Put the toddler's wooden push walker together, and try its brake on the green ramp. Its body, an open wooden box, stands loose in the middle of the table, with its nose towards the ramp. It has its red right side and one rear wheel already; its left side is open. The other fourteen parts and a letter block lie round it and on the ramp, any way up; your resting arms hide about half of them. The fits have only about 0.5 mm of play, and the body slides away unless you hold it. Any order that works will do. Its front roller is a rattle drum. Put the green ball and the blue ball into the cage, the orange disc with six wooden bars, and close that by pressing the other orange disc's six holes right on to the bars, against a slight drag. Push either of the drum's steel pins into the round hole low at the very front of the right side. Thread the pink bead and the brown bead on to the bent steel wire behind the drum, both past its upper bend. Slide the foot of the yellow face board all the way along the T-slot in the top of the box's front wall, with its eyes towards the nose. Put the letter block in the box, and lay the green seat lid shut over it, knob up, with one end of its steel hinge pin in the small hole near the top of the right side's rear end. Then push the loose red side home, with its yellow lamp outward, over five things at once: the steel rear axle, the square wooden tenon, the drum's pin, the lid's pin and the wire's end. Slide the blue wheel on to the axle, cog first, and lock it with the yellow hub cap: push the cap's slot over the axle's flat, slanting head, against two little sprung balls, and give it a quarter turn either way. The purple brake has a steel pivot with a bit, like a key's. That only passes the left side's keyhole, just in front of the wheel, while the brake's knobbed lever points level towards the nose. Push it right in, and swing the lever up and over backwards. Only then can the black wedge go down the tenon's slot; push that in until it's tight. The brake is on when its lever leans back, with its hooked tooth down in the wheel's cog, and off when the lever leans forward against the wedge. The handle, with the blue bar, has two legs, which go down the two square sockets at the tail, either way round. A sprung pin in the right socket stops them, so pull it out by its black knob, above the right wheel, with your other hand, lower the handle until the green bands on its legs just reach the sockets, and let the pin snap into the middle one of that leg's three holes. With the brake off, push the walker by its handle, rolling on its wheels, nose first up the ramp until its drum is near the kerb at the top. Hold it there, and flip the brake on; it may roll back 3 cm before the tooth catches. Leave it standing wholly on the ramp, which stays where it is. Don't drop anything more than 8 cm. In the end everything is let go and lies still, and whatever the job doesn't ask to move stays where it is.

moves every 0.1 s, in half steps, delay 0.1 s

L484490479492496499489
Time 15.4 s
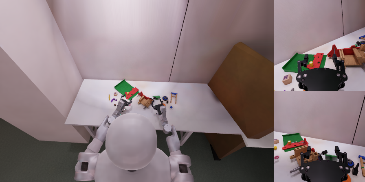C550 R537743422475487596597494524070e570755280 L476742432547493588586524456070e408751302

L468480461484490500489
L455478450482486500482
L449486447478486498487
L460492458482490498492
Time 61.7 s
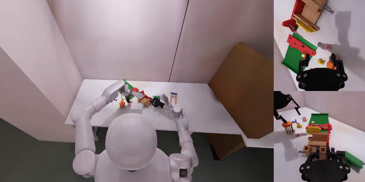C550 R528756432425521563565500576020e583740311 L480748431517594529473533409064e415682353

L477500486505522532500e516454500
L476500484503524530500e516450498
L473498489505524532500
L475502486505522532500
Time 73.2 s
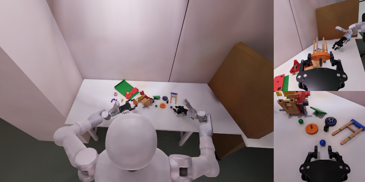C550 R582766416442550564574500568031e605728296 L493733409591480537540514410053e386711332

L514496497492494481490
L514494495494496484490
L516494496496496484490
L516492496494496482490
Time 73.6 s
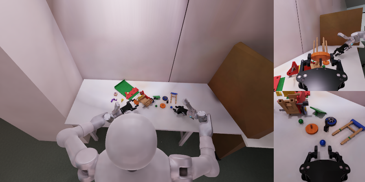C550 R582767416442550564574500568031e605728296 L495732409586471542545505411053e389716331

L512496497495498486490
L504496500
hold
hold
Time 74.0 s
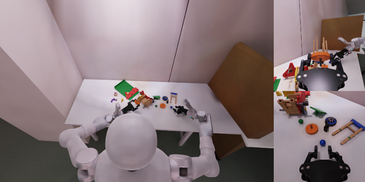C550 R582767416442550564574500568031e604728297 L497731409583466544546499411053e391718332

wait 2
R491510511
R482518520
R476516522
R485506515
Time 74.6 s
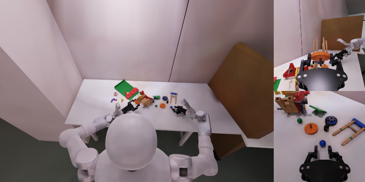C550 R580769418442551564574500568031e603729298 L497731409583466544546499411053e391718332

R489504513
R489504513
R487506513
R489506513
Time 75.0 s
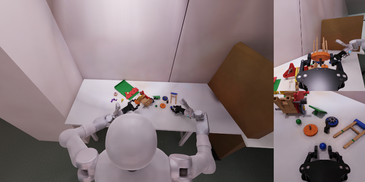C550 R579771421442551564574500568031e601730301 L497731409583466544546499411053e391718332

R491502509
R491502509
R489504511
R491502509
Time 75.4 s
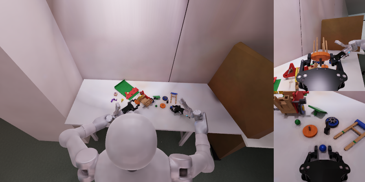C550 R577773422442551564574500568031e600730302 L497731409583466544546500411053e391718332

R494496505
R498496502
R498496502500498500480
R498498502500498500480
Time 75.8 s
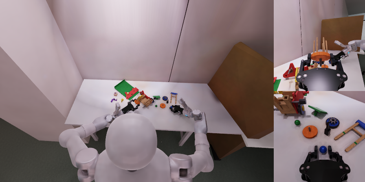C550 R576773423442551563573500568027e600731303 L497731409583466544546500411053e391718332

R498496502502500500487
R498498500500500500490
R498500500500500502490
R500498500500500502490
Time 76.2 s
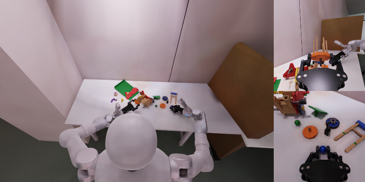C550 R576773423442550564573499568021e600730303 L497731409583466544546500411053e391718332

hold
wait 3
R498476500
R498452500
R480438498496500502490
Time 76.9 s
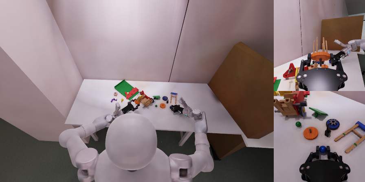C550 R576770423441550563573501568021e600730303 L497731409583466544546500411053e391718332

R457440496491502507490
R431436495487504511490
R419434494485504514490
R411432493485504515490
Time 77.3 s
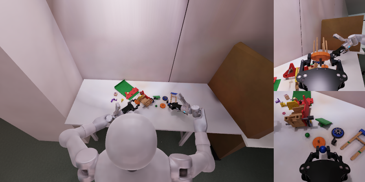C550 R566758422440552560575511565021e601729303 L497731409583466544546500411053e391718332

R411430495485504515490
R411428493485502514490
R411428495485502514490
R409426495485504515490
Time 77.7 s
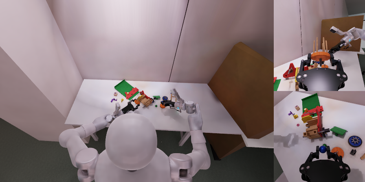C550 R549745419436553555575527560021e597731307 L497731409583466544547500411053e391718332

R407426495487504515490
R407426493487504515490
R411426493485504514490
R413432490481504512490e526438542
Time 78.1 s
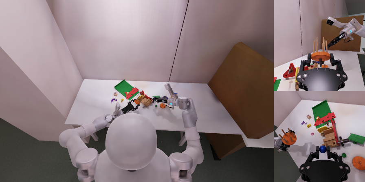C550 R531731418431551552573542555021e591731315 L497731409583466544547500411053e391718332

R400424488477504514490e499450552
R396420488477506514490e480462558
R392418486477504514490e476458561
R414446486483502512490e488464541
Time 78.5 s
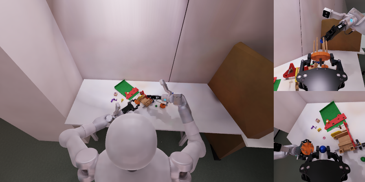C550 R515719417428550548570555546021e592724322 L497731409583466544547500411053e391718332

R447478489492500505490
R473502495
R482502496498502500490e514480501
R485504495e522476498
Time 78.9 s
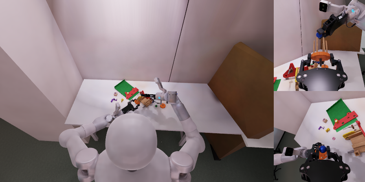C550 R505715415427550546567561542021e590720326 L497731409583466544547500411053e391718332

R496510496
R494514497
R494514497
R494512497e514486497
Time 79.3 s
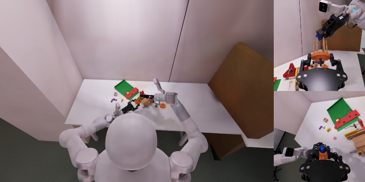C550 R503716414427550546568561541021e593718326 L497731409583466544547500411053e391718332

R496506498e514484499
R504502502
R500500502500500500514
R500500500500500500510
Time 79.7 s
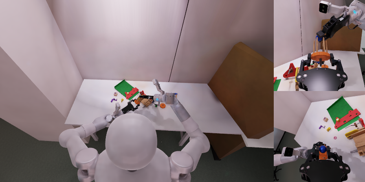C550 R502717413427550546568561541022e594716326 L497731409583466544547500411053e391718332

R502500500500500500507
R502500500
R500500500
hold
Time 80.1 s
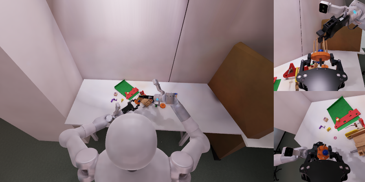C550 R502717413427550546568561541031e594716326 L497731409583466544547500411053e391718332

hold
hold
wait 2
R515484509
R532466515502500498500
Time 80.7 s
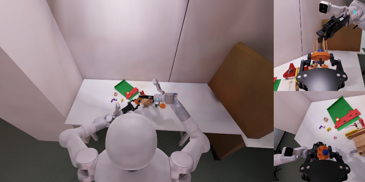C550 R503717413427550546568561541031e595716325 L497731409583466544547500411053e391718332

R550490517513498491500
R560524514521496486500e535484472
R541534504511498489500e536482474
R541538504511498487500
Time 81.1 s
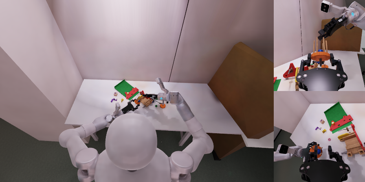C550 R513718416429551549571552548031e599713322 L497731409583466544547500411053e391718332

R543542504517496486500
R551556505515498486500
R546560501513496487500e531488467
R546562501513496487500e529486469
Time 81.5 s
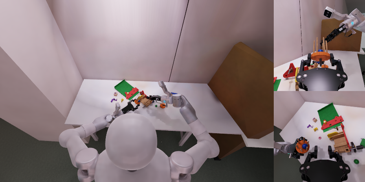C550 R520725417432551553573540555031e604712317 L497731409583466544547500411053e391718332

R547558503513498487500
R545560504511498489500
R544564502511496489500
R542564502511498489500
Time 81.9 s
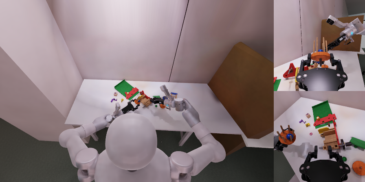C550 R528736418435551556574528561031e608711312 L497731409583466544547500411053e391718332

R540564502511498489500
R540566502511496489500
R540566502511498489500
R536564500509498489500
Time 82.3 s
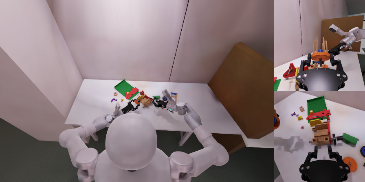C550 R536748419437551559574516565031e610711308 L497731409583466544547500411053e391718332

R532560499507498491500
R528550501507498491500
R522540500507498493500
R514526501
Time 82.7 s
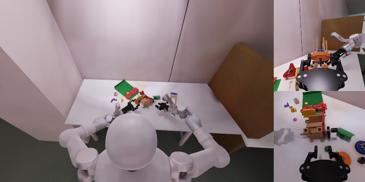C550 R542759420439550562574506567031e610712306 L497731409583466544547500411053e391718332

R512524499502500496500
R510520501
R510520499504500498500
R508518499
